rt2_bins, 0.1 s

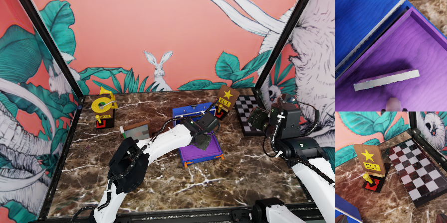R 308 -330 289, 83 -27 -48, -42 -88 -23, 77. L 316 -109 99, 36 -26 -90, -60 -80 -1, 16. Camera -86 54 827, 63 -3 -78, -6 -100 -1

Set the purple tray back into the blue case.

0 128 128 128 128 128 128 49 128 128 128 128 128 128 255
